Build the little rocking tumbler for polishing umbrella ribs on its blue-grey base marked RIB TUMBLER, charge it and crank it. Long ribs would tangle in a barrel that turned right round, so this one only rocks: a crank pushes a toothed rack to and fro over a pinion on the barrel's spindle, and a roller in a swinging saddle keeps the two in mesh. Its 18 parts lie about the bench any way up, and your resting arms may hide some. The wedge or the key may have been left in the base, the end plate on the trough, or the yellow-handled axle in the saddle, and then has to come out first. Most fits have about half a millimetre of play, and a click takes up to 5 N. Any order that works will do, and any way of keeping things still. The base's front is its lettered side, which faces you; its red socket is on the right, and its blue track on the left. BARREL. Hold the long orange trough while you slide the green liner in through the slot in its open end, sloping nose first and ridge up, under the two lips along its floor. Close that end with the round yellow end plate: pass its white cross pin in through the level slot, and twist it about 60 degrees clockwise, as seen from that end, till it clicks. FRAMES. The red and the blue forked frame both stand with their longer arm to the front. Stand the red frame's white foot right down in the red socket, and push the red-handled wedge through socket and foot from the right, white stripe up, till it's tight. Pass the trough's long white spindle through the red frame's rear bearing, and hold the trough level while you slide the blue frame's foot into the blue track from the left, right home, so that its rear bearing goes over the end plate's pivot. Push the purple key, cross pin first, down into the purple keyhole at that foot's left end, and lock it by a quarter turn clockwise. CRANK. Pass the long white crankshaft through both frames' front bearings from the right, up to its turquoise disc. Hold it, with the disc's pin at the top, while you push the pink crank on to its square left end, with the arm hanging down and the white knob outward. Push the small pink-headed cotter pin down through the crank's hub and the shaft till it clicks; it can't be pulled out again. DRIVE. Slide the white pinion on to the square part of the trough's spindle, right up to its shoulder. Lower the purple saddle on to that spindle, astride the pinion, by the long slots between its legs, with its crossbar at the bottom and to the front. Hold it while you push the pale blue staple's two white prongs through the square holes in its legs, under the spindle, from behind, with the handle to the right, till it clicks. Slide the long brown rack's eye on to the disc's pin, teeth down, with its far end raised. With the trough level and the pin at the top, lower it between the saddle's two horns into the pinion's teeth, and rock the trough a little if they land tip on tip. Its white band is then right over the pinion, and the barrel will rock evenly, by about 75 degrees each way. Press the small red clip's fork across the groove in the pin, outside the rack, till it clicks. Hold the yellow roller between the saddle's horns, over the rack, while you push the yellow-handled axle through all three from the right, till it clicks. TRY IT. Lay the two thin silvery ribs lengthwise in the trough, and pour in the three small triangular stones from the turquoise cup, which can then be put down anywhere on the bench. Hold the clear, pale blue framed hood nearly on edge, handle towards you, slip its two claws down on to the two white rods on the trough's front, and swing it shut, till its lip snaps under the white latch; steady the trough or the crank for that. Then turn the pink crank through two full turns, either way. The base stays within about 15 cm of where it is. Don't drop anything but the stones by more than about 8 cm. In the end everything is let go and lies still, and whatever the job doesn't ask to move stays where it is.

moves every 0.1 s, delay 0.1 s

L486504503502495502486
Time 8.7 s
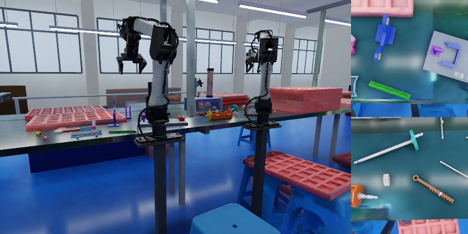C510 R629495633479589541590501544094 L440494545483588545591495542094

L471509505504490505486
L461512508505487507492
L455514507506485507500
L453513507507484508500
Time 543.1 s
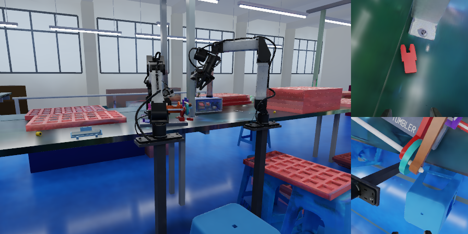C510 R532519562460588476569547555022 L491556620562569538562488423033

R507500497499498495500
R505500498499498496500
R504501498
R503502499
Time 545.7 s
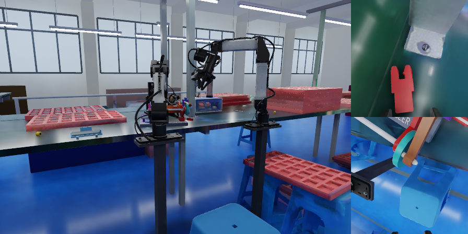C510 R534519561465590475570543557022 L501567625560567544564492424033

L503502512505498503500
L503502512505498503500
L503503510504499503500
L502503509503498503500
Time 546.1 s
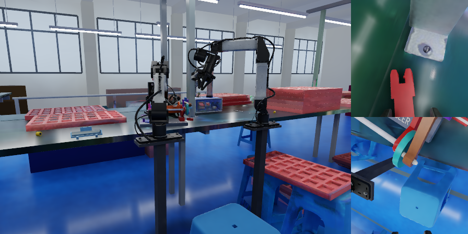C510 R534519561465590475570543557022 L502567626560566545564493424033

L501502507503498503500
L500503506503498503500
L500503506503498503500
L500503506503498503500
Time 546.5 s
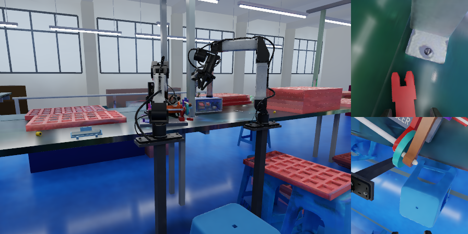C510 R534519561465590475570543557022 L502568627560566545564494424033

L500502505502498503500
L500502503
L499502501
L499502500
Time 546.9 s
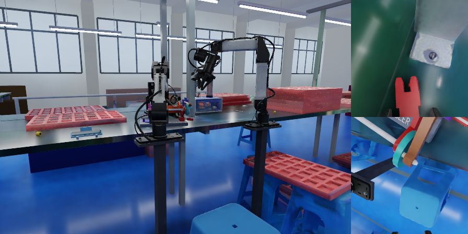C510 R534519561465590475570543557022 L503568628558567547566497425032

L499502499
L500502499
L500502498
L500502498
L500502498
L500502498
L500502498
L500502498
L500502498
L500502498
L500502498
L500502498
L500502498
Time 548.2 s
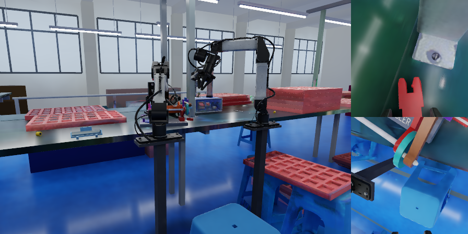C510 R534519561465590475570544557022 L502568629557567548566498425032

L500501498
L500502498
L500501498
L500502498499501500481
L500502498499501500481
L500501498499501500489
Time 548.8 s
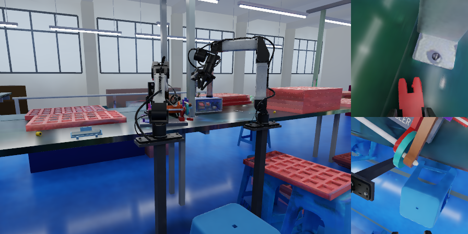C510 R534519561465590475570544557022 L502568629557567548566498425016

L500501498
L500501498
L500501498
L500501498499500499485
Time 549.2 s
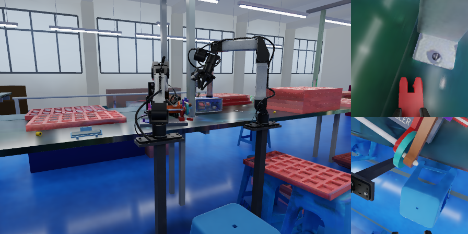C510 R534519561465590475570544557022 L502568629557567548566498425015

L500501498499500499485
L500501498499500499486
L500501498499500500486
L501501498499500500486
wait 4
R508499513504501502500 L500495498
R515499526508501503500 L500490497498500500490
R519500532510501503500 L500487496
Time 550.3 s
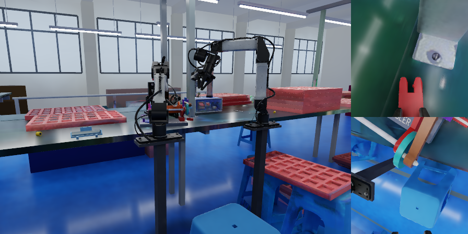C510 R534519563463590476570544556022 L502568629557567548566498425015

R528500537512501503500 L500482495497500499490
R532501537513501502500 L500477495497500499490
R535502539514501501500 L500473495497500500490
R536503539515502500500 L499464496497499499490
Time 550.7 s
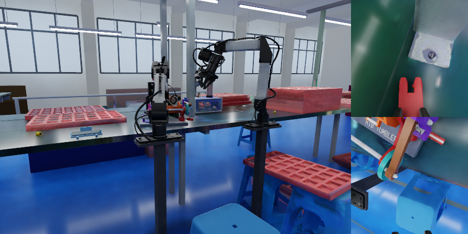C510 R540518574459590484571542556022 L503568627558568545565494424015

R538504538515502499500 L499455498497498499490
R538505536515501498500 L499447501498497499490
R540504536515501497500 L500433505499495497490
R540505534515501496500 L501419509501493496490
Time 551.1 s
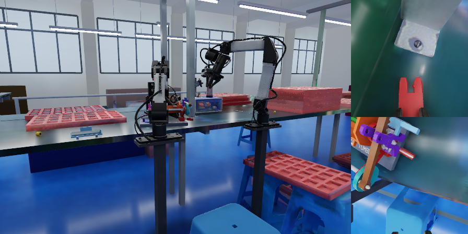C510 R550518586458591496574537556022 L503567622559573536566483427015

R531505523512500496500 L500422514506494497490
R520505512509499497500 L500431515509496498490
R522505514509499497500 L501432512507496497490
R532506522510501496500 L502427510505494496490
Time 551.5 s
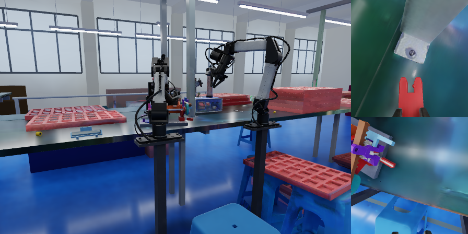C510 R555518592458591502575533558022 L503558622559573535569478431015

R530505520509501496500 L502430511507495497490
R532504520511501495500 L503424509506494496490
R534505521511501494500 L504418505505493495490
R531506517509501494500 L504424507507495496490
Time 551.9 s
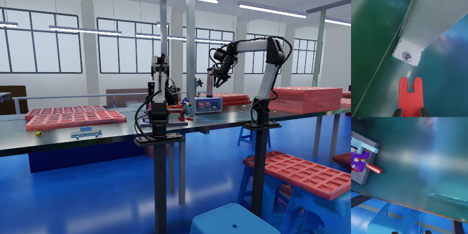C510 R563518598460591510577528557022 L503549623559574534572472436015

R523505511508500495500 L504434507509497497490
R525506511508500495500 L505433501507495496490
R535507517509502493500 L506427497504493494490
R532506516509502494500 L506428500506494495490
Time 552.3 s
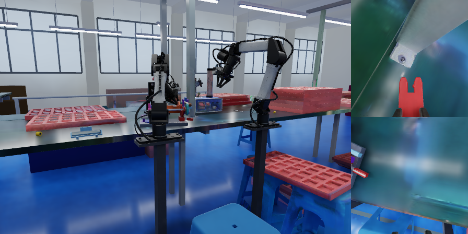C510 R569519603462591515580524555022 L503544621559574532574466442015

R534504517510502493500 L507419500507493494490
R523505509507499494500 L507429501509495495490
R533505514508502493500 L508432497506493494490
R539506516509503492500 L509434494504492493490
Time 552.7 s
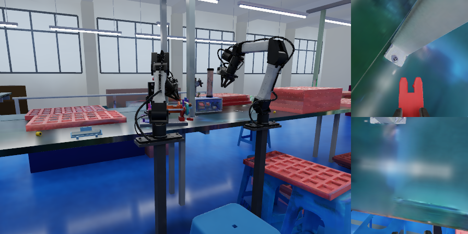C510 R576519608465591521582518554022 L503535620560573533576461449015

R546506518510504491500 L510431493503491492490
R548506517510504490500 L512429490501489491490
R547505517509504489500 L513429486499487490490
R541506513508503489500 L513433484497485489490
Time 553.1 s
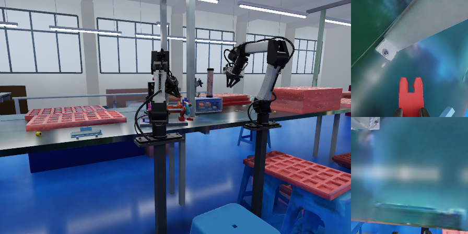C510 R589519615472591530587511548022 L505529617560573531579451462015

R535506509506502490500 L513438483496484488490
R523506503504500493500 L512446483494483488490
R515505500503500495500 L512454481493483488490
R510505497502499496500 L512462480490484489490
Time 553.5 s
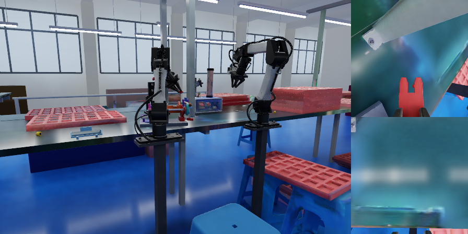C510 R595520618477591534589505546022 L507522612562572532578440483015

R508505497502499496500 L512466481490484489490
R508505497502499496500 L511466482490483489490
R508505497502500496500 L511466480490483489490
R508504497502500497500 L511463480490483489490
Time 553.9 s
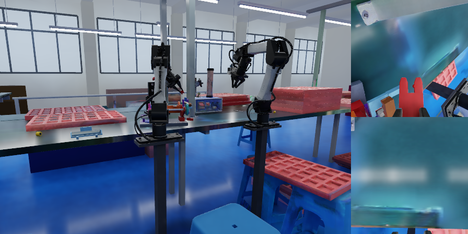C510 R596520617478592534588504547022 L509523605563573528573433509015

R506501500 L511463480491483490490
R503501501 L511464480490483490490
L511466479490483490490
L511467480489483491490
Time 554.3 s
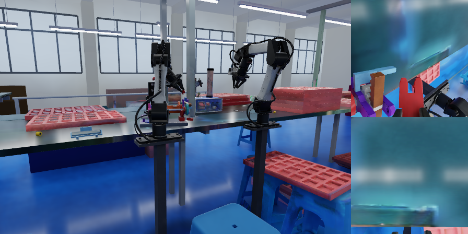C510 R597521617480591536588501547022 L511521599564572525564431534015

L511469479489484491490
L511469480489484491490
L510470479489483491490
L509470479489483492490
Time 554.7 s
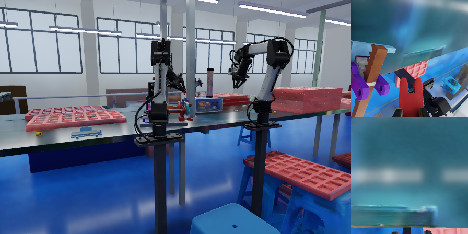C510 R598521617480591536588501547022 L513521593565573522552436557015

L510470479488483492490
L510470479488483492490
L510471478488483492490
L509473477487483493490
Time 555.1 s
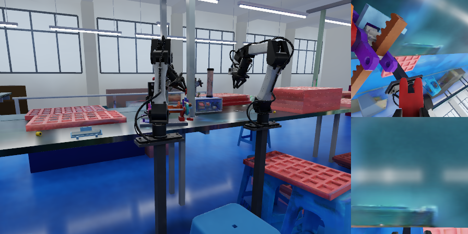C510 R598521617480591536588501547022 L514520587566573519538447576015

L509473478487483493490
L509474478487483494490
L509476478487483494490
L508476477486483494490
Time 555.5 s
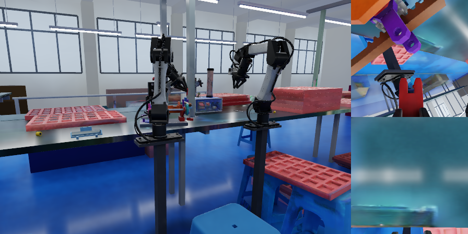C510 R598521617480591536588501547022 L516520581566573515522462590015

L508477477486483494490
L508479478487483494490
L508480478487483494490
L508483479487483495490
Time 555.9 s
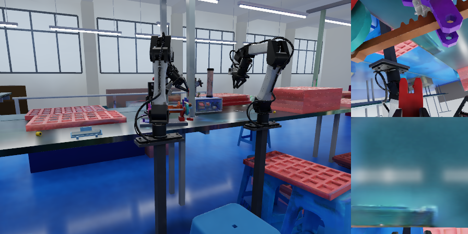C510 R598521617480591536588501547022 L518520574567574511505481598015

L508484481488483495490
L508488483489484495490
L508491486492486495490
L507494493498489496490
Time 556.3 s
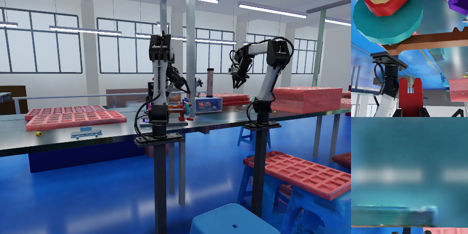C510 R598521617480591536588501547022 L519523566567574506489502599015

L506494498503493497490
L506492502506496498490
L505488505509497498490
L505487505510499498490
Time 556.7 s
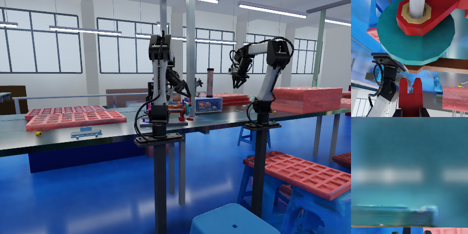C510 R598521617480591536588501547022 L519528564567574504483510598015

L504487504510499498490
L504487504510500498490
L503490503509500499490
L503492503509500500490
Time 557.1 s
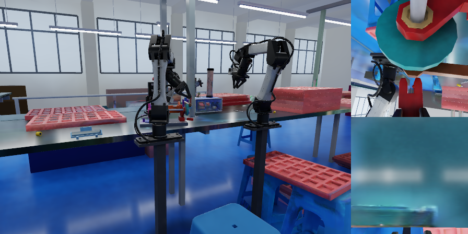C510 R598521617480591536588501547022 L520529564568573505483510598015

L502491504509500500490
L501490504509500501490
L501490504508500501490
L501490504508500501490
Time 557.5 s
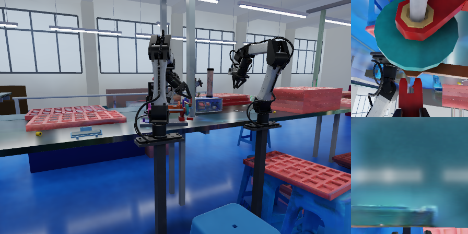C510 R598521617480591536588501547022 L520529563569572505483509598015

L501490504508500501490
L501490504508500501490
L500490504507500502490
L500490503506499502490
L499493503504499501490
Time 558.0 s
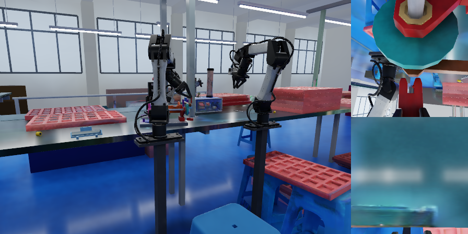C510 R598521617480591536588501547022 L521528564569572508484504599015

L499496503
L499499503
L499500502
hold
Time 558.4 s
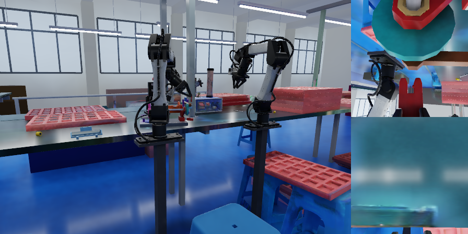C510 R598521617480591536588501547022 L520527564568572510483502599015

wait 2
R500498485499496495500
R499495470499491490500
R500494465498490489500
R500492459500487487500
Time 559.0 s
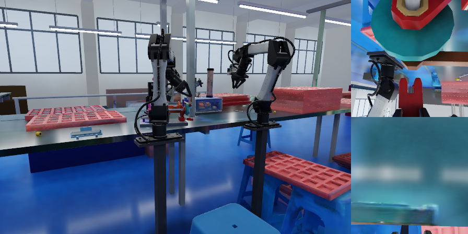C510 R595520613481592534585498553022 L520527564568572510483502599015

R501492458501485485500
R496494459502482483500
R496496463502481483500
R497497469503482482500
